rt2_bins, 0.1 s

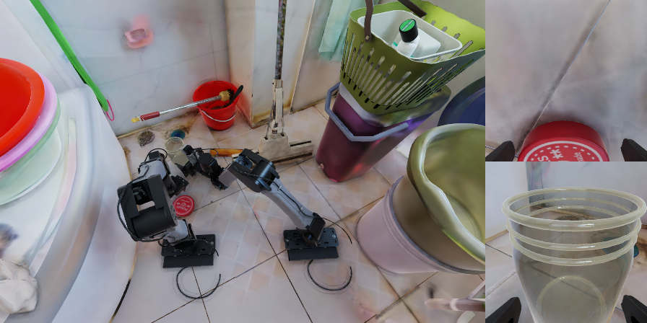R 384 281 50, 60 79 -14, 80 -61 0, 91. L 192 301 35, 0 0 -100, 80 -60 0, 92. Camera -180 21 862, 54 -1 -84, -5 -100 -2

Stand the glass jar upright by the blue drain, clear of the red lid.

0 125 125 132 129 127 128 0 128 128 133 128 129 128 0
